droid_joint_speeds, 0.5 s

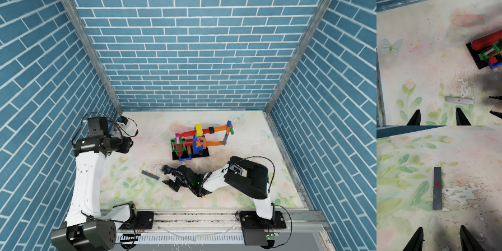R joints 68 115 51 34 0 0, 191 158 47, 32 79 -52, 93 -38 -1, 42. L joints 13 64 70 -62 16 22, 278 322 261, 60 -15 -79, -24 -97 0, 39. Camera -123 35 861, 64 0 -77, 0 -100 -1

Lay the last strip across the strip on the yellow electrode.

[0.00, 0.02, 0.00, 0.02, 0.00, 0.00, 0.56, 0.00, 0.00, 0.00, 0.00, 0.00, 0.00, 0.57]
